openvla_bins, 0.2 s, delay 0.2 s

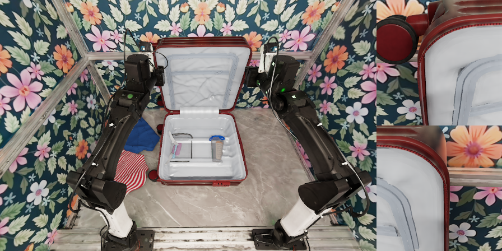R 263 -226 634, -5 -66 75, 100 -4 3, 56. L -136 -229 634, 5 -66 75, 100 4 -4, 56. Camera 805, 0 -63 -77

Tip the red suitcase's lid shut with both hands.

127 121 138 127 128 128 148 127 120 138 128 128 128 149
